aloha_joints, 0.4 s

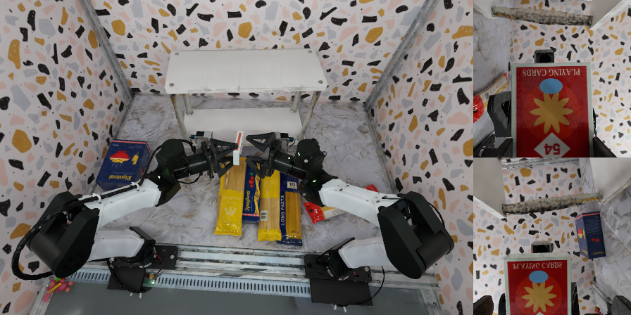R joints 33 79 34 38 -31 94, 286 -12 230, 43 90 -9, -15 -3 -99, 95. L joints -31 70 28 39 36 -94, 260 35 244, 40 -92 -4, 12 1 99, 60. Camera -158 9 848, 56 2 -83, 5 -100 1
[-0.534, 1.221, 0.489, 0.673, 0.629, -1.647, 0.63, 0.579, 1.372, 0.587, 0.671, -0.547, 1.632, 1.00]

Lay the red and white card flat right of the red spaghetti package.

[-0.534, 1.221, 0.489, 0.673, 0.628, -1.644, 0.20, 0.614, 1.446, 0.654, 0.718, -0.512, 1.640, 1.00]
